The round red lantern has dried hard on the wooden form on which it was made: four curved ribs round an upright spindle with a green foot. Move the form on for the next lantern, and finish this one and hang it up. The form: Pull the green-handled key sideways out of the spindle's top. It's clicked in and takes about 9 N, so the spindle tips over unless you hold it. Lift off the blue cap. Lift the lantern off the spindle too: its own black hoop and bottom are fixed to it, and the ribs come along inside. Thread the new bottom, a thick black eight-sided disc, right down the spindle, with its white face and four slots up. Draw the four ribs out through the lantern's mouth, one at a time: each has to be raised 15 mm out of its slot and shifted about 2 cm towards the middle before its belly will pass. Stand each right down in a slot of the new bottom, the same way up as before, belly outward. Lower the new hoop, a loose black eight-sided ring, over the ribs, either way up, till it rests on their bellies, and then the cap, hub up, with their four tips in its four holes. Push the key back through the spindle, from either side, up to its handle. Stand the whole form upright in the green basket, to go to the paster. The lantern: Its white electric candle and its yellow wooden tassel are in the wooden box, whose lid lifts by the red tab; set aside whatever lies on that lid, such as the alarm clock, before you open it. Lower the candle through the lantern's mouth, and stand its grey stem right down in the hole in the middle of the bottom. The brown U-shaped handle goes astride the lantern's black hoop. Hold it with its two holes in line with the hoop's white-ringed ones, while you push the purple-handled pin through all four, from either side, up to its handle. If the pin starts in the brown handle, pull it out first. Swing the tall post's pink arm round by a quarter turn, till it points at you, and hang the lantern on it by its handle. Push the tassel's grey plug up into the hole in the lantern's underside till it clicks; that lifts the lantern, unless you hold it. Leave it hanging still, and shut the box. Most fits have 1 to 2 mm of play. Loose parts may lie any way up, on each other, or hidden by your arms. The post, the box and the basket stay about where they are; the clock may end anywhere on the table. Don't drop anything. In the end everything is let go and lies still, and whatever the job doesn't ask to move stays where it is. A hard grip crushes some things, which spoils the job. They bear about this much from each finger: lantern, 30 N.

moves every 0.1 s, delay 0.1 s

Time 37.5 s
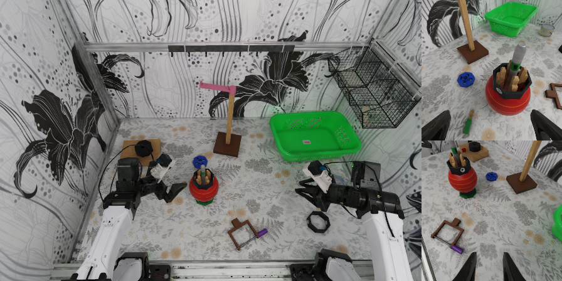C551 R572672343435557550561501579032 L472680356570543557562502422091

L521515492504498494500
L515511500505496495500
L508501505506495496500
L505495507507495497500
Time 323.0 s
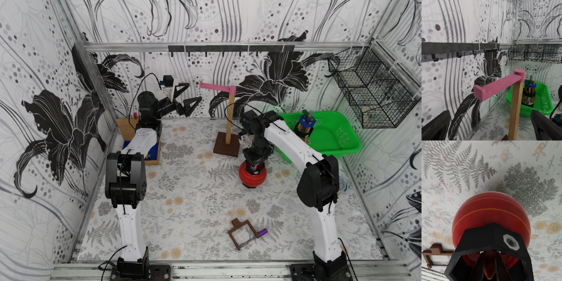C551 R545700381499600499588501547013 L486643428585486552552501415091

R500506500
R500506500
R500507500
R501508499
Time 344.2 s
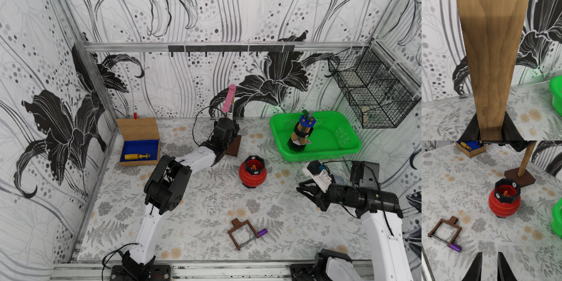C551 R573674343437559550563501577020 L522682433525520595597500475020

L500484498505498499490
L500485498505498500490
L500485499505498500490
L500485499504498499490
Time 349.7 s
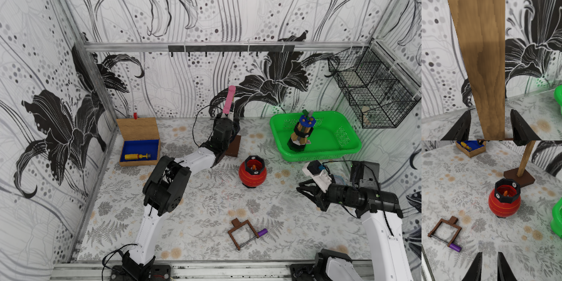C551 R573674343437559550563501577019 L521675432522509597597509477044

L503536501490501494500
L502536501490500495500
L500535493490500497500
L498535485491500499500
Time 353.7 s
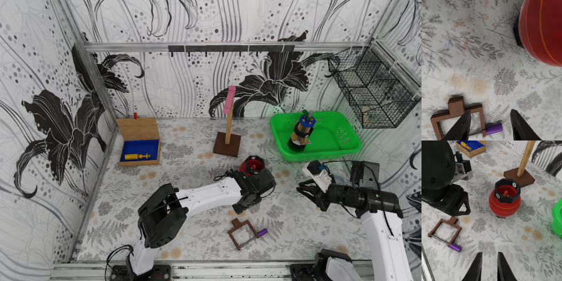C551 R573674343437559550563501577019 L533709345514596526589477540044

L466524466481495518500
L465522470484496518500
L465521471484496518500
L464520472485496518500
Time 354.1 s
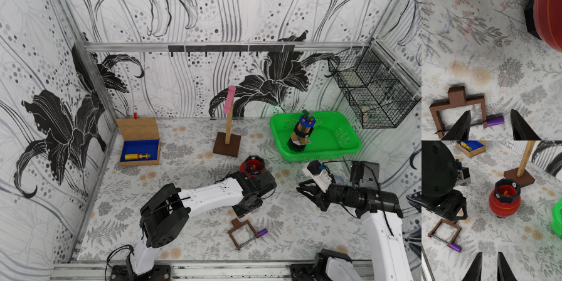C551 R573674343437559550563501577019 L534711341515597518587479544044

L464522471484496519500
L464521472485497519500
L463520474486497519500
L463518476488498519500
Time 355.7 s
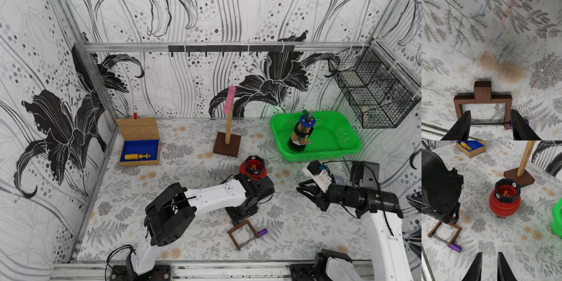C551 R573674343437559550563501577019 L527717334501600504587497549044

L495500498
hold
hold
hold
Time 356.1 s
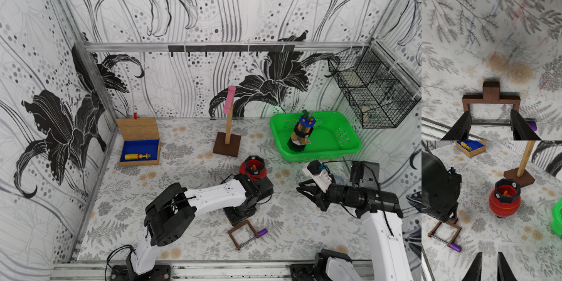C551 R573674343437559550563501577019 L525717333498600503587500549044

hold
L502507502501500498500
L504515502
L503521502
L504522503
L504522503
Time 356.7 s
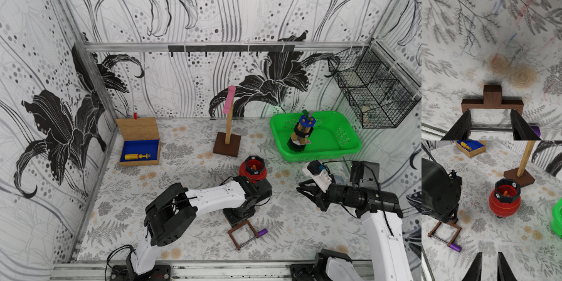C551 R573674343437559550563501577019 L525720333498600503587500549044

L504520503
L504514503
L504512503
L503512502
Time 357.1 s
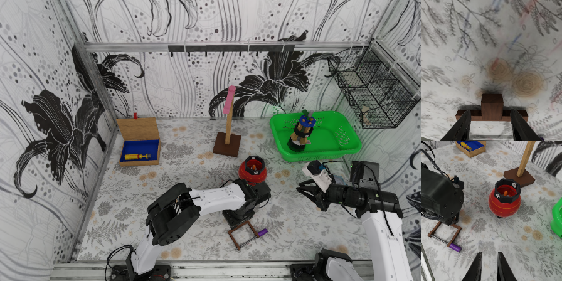C551 R573674343437559550563501577019 L525724333499600503587499549044

L501514501
L500515501500500501500
L500514501
L501511501
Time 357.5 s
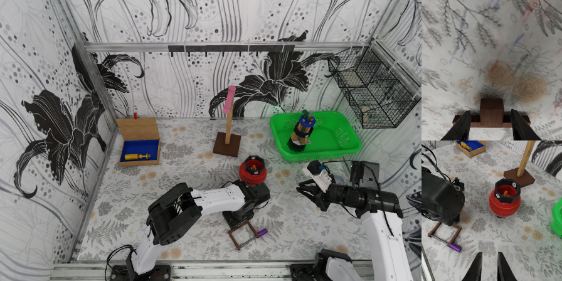C551 R573674343437559550563501577019 L525727333499600503587500549044

L501508501
L501506501
L501506501
L500506501
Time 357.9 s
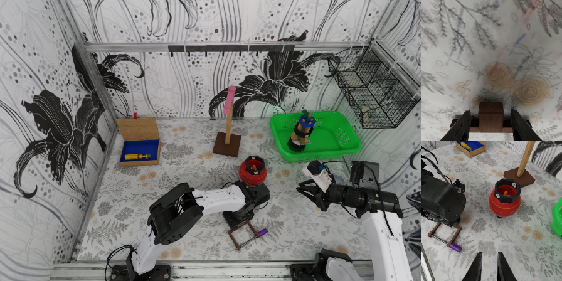C551 R573674343437559550563501577019 L525728333499600503587499549044

L500504500
hold
hold
hold
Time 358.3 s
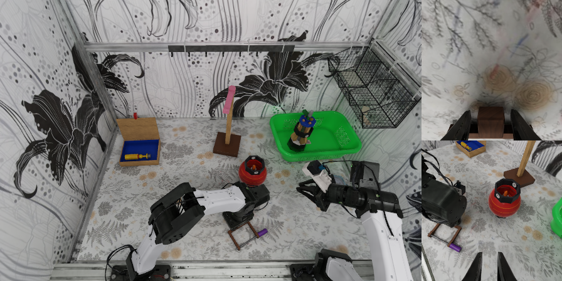C551 R573674343437559550563501577019 L525729333499600503587500549044

hold
hold
L500499501500500500460
L499499501500500500460
L499499501500500500476
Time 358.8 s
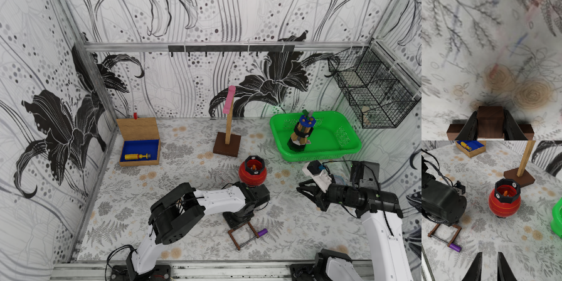C551 R573674343437559550563501577019 L525729333499600503587499549025

L500499501500500500476
L500499501500500500476
L497489500500501501490
L495479500500501502490
L496468502505508502490
L500457505511514501490
L503453508516519499490
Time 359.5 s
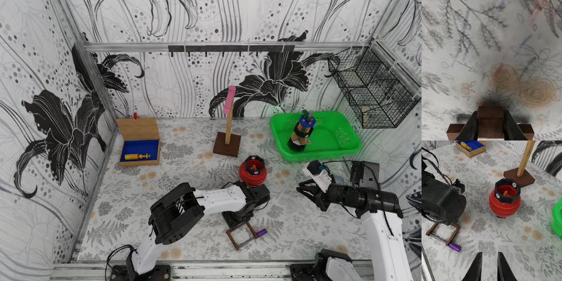C551 R573674343437559550563501577019 L524727333495600504588502547025

L507451508519522498490
L508454510520523497490
L507457511520524497490
L506459512520524497490
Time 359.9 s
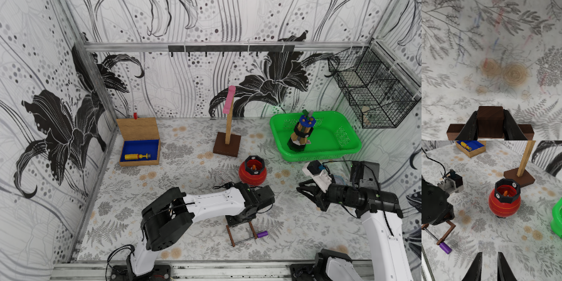C551 R573674343437559550563501577019 L525717334498598519596497527025

L506460513520524496490
L508460513520524495490
L510459514521524493490
L511458514521524492490
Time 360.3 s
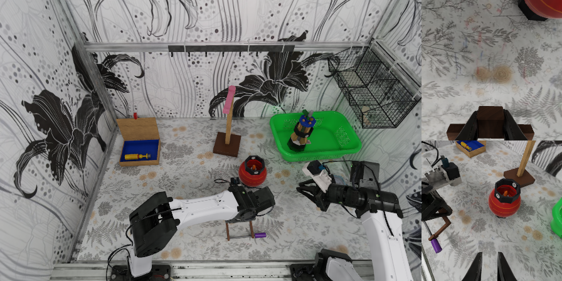C551 R573674343437559550563501577019 L525708336506594535600493501025

L513457515521524492490
L515456517522524491490
L515455518522524490490
L515455518522524489490
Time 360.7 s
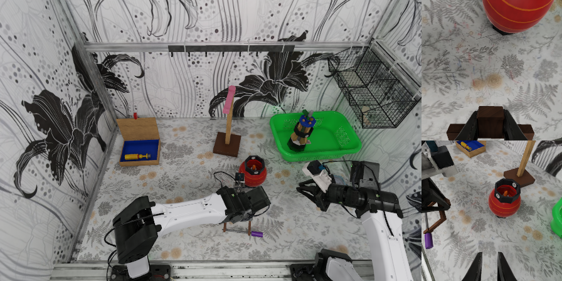C551 R573674343437559550563501577019 L526700338519587546597490477025

L517452518522524488490
L519450519522524487490
L519450520521525485490
L520450518520526484490
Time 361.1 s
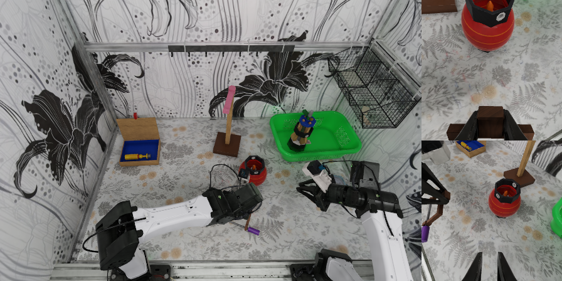C551 R573674343437559550563501577019 L528692342535577553588491454025

L521449516519527482490
L523448514519527481490
L524446513519528479490
L524446512519528478490
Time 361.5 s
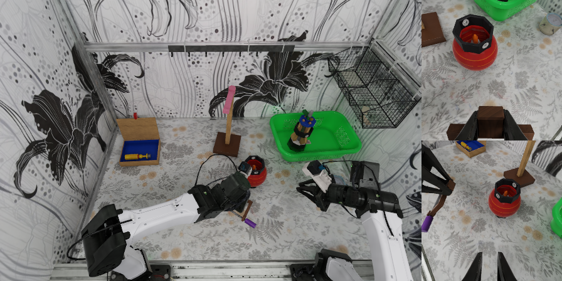C551 R573674343437559550563501577019 L529687347551569552577489438025

L524444512519529477490
L523443511519529476490
L523441510518529475490
L522442508518529474490
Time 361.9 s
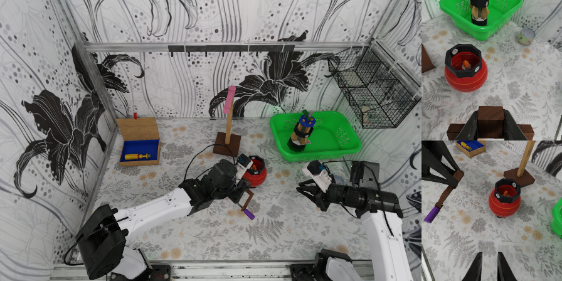C551 R573674343437559550563501577019 L532681353569556545561486422025

L521445508517530474490
L520451508517530475490
L519455508516530475490
L519453509517529474490
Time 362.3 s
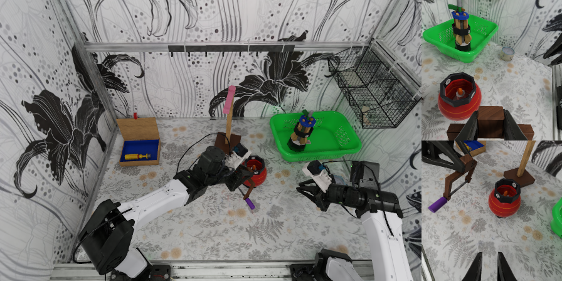C551 R573674343437559550563501577019 L535674359588538530539482409025

L518447511519527472490
R499500507499509500511 L517445514521524472490
R498500514498517499511 L516445515521521472490
R492500518498525499506 L515451517520517474490
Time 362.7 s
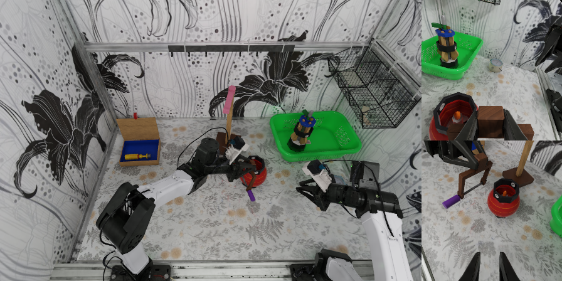C551 R573674344438560552565502576027 L539673366596522517521482404025

R489500522498530500500 L514458519519514477490
R487501523498536501500 L512465520519511481490
R488499525499540501500 L511469522518509485490
R487500526499541501500 L510472520517507488490
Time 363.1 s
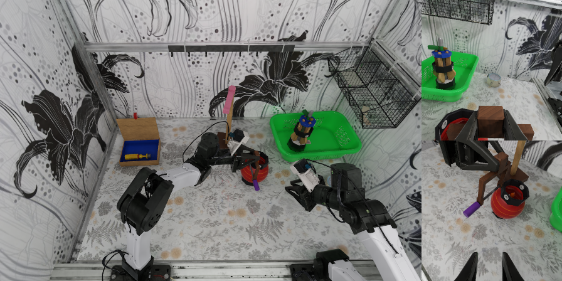C551 R562674345450563560578502563030 L544672376600505508509487401025

R488499527500542501500 L509474519516505491490
R488498527501542501500 L504475511514504492490
R489492526503540501500 L501475504512503493490
R496485524507532503500 L499475499511503494490
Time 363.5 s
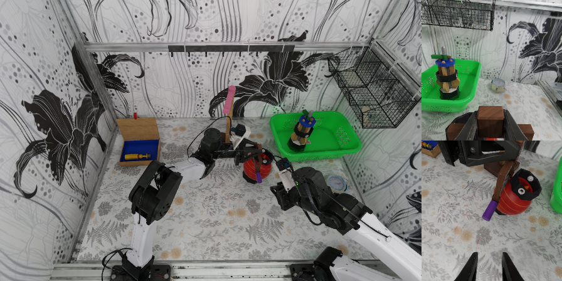C551 R552679348471570565592501540030 L546672381600502507507491401025

R499484521507529503500 L499475498511503494490
R499485516507525503500 L499475497511503494490
R493486514505522502500 L499475498511503494490
R495491511504519501500 L499478498510503495490
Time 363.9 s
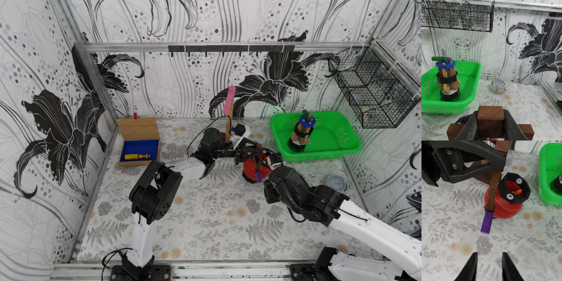C551 R549678352484569571598502520030 L546669381600500506506494400025

R499492509504516500500 L500484498507502496490
R500492507504512500500 L500491498504501498490
R499492507504510499500 L500497499
R497492507504508499500
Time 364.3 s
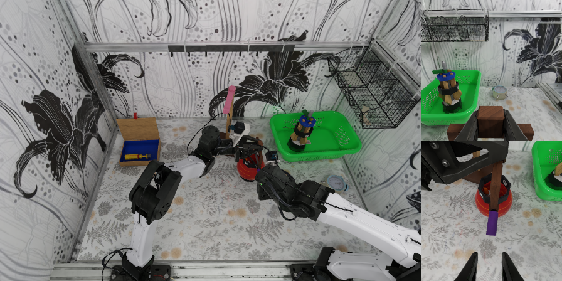C551 R547678353491570571599502511030 L546665381600496504504500400025

R496493506504507498500
R499493505504506499500
R502493504504505499500
R503493504504505499500
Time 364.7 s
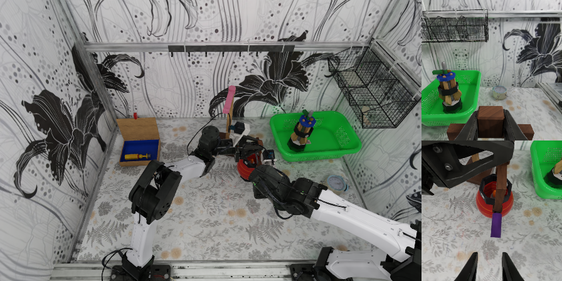C551 R545678353494570571600502507030 L546665381600496504504501400025

R503492504505504498500
R503492505505504498500
R502492505505503498500
R502494504504503499500
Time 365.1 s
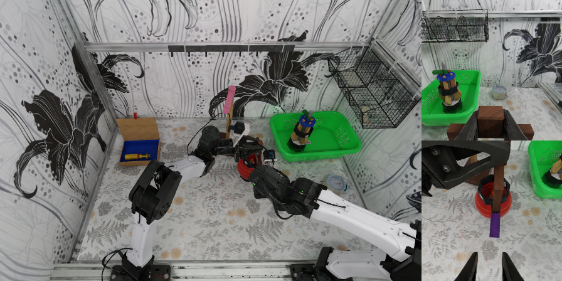C551 R545677354495569572600501506030 L546665381600496504504501400025

R502496503503502499500
R501498501
hold
hold
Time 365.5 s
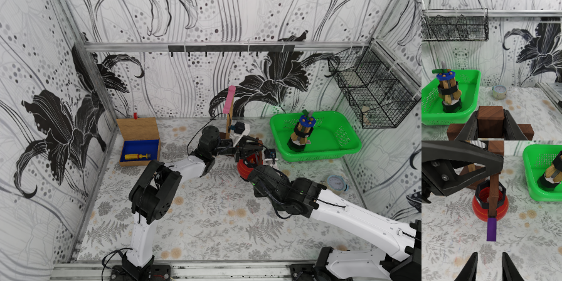C551 R546676354498567574600500503030 L546666381600496504504500400025

hold
hold
R498507508500499502500
R497513516
R497513514
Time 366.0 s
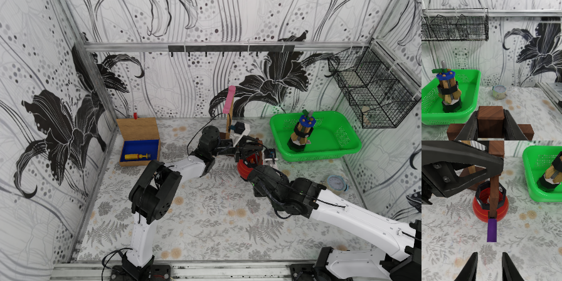C551 R545676355497566575600501503030 L546666381600497504504500400025

R498520514
R497520512498497501500
R498521513498498501500
R497519512498497501500
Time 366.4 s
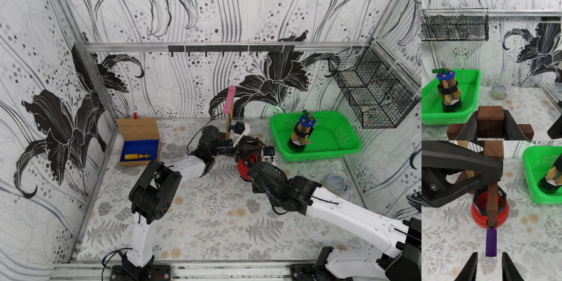C551 R546680361499566575600501501030 L546666381600497504504500400025

R497517509498497501500
R498515507498497501500
R498515506498497501500
R499515506497498500500
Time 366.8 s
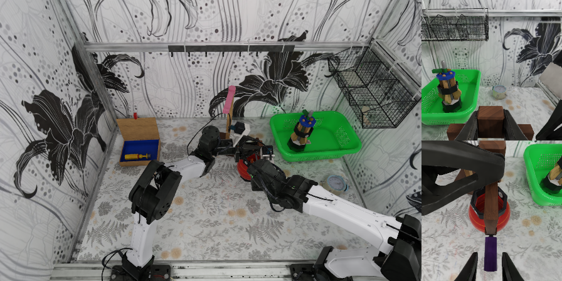C551 R546682363498566575600501501030 L546666381600497504504500400025

R499516506497498500500
R499515505497498500500
R499512502498497500500
R500510500498497500500
